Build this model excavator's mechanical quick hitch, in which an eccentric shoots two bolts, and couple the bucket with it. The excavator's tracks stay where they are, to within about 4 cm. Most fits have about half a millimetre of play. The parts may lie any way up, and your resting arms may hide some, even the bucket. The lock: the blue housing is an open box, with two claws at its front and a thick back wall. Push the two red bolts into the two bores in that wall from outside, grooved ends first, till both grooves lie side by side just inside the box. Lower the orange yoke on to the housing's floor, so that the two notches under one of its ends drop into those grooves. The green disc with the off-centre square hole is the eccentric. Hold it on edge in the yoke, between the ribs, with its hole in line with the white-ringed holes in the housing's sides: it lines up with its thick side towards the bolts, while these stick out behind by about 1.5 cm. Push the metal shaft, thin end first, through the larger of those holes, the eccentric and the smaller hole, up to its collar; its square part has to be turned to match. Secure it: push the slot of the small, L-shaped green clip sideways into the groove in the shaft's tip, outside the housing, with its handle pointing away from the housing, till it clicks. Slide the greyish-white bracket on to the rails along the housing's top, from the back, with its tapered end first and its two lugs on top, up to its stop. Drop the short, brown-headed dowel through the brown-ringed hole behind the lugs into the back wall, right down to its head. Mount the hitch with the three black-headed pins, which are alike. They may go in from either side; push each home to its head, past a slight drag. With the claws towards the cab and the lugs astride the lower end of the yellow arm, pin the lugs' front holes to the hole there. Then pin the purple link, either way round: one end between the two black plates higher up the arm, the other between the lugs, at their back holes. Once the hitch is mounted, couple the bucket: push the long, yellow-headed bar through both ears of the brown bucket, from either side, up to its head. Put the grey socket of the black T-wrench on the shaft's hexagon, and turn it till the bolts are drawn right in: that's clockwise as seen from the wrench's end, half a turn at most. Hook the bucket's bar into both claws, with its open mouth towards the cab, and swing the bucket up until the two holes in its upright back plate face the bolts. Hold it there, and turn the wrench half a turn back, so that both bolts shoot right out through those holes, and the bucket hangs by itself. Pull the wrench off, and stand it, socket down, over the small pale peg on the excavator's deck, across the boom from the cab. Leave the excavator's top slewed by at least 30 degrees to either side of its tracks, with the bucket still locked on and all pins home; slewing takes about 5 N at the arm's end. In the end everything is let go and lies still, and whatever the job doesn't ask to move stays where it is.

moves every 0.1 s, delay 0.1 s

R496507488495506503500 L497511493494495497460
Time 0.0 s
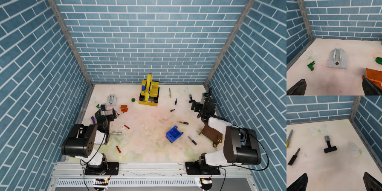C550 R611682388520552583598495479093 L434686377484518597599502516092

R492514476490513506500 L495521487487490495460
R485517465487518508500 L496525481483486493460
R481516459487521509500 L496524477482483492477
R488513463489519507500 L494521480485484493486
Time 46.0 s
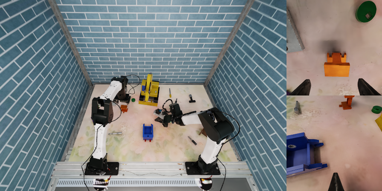C550 R524705363422560518524502597000 L461696395498600504599503487077

L504503496497501497500
L503502497498501498500
L502501498
hold
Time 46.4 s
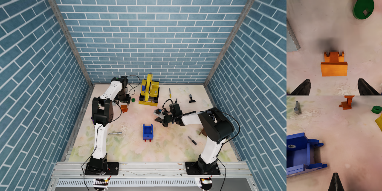C550 R524705363422560518524502597000 L462697394500600501599500486077

hold
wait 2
L499504501
L499509501
L499515501
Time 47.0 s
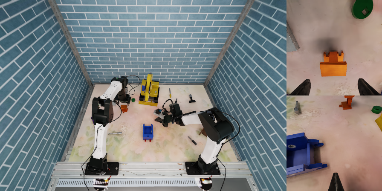C550 R524705363422560518524502597000 L463697394501600501599500486077

L499519501
L499519502
L500514503
L500513503
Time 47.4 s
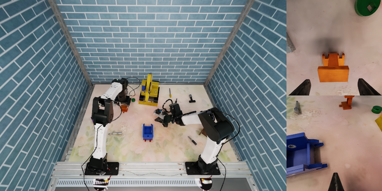C550 R524705363422560518524502597000 L462701393500600500599500486077

L499512503
L499513502
L499512502
L499511501500499500500
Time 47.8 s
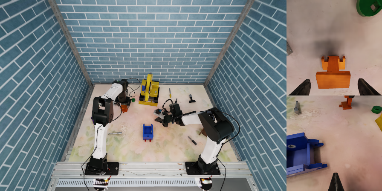C550 R524705363422560518524502597000 L463704393501600501599500486077

L499510500
L499509500
L499508500
L499507500
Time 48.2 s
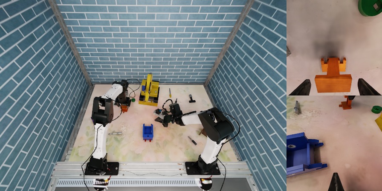C550 R524705363422560518524502597000 L462705393501600501599500486077

L499506501
L499506500
L499505500
L500504500
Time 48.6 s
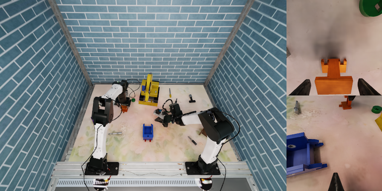C550 R524705363422560518524502597000 L462706393501600501599500486077

L500502500
hold
hold
hold
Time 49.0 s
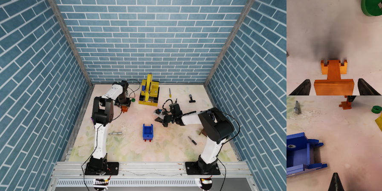C550 R524705363422560518524502597000 L462707393501600500599500486077

hold
L500499500500500500464
L500499500500500500464
L500499500500500500481
L500500500500500500490
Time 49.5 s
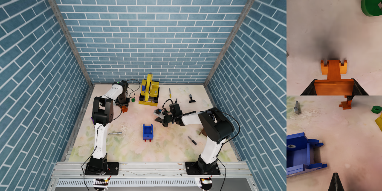C550 R524705363422560518524502597000 L462707393501600500599499486053

L500500500500500500490
L500500500500500500489
R508495491502499493532 L504492494498500499490
R516491483504498486532 L507483489496499498490
R522480478507497482522 L515476483494496494490
R523475476509496480500 L522470480494494491490
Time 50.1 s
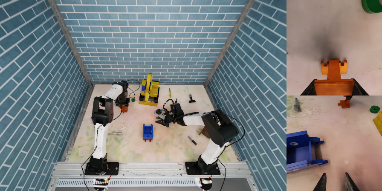C550 R527702362425563521525497597032 L462706392501600498599498487053

R520484476506496482500 L522471483495494490490
R519487475506497481500 L530468478495493488490
R518487475506497481500 L537464475496492485490
R515486478506497482500 L537463475497492485490
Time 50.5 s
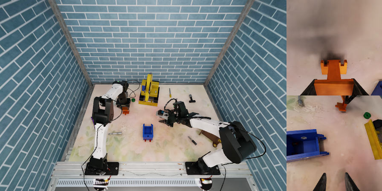C550 R532691357434570528521481596032 L467704386510599489599490495053

R513480479509498483500 L538462471496492484490
R512477482510498482500 L538463468494491484490
R510477485510498484500 L535468470494492485490
R507474487512499484500 L536469468494492485490
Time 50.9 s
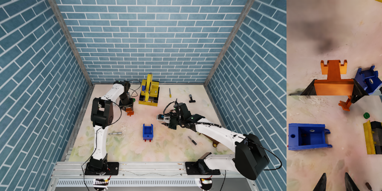C550 R534683349444575534514468594032 L477697379523596486597477504053

R506475486513500483500 L538468467494492484490
R505479487511500484500 L534469471495493485490
R504477489512500484500 L536467473496492484490
R503477490514501484500 L537467472496492483490
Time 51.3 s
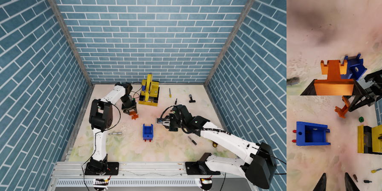C550 R534675344452577542506455589032 L485693370535591479593467514053

R501480490513501485500 L534469474496493485490
R498480490514501485500 L536468472496493484490
R497480492515501485500 L538467472496492483490
R496482494513501487500 L533470473496493484490
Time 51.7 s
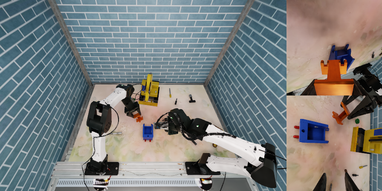C550 R532669338460576550496443582032 L493689361546585476588459523053

R492484494515501486500 L535468473496493483490
R488486494516501484500 L537468472495493482490
R481489493518500482500 L531471475496494485490
R480490495519500482500 L526473479498496487490
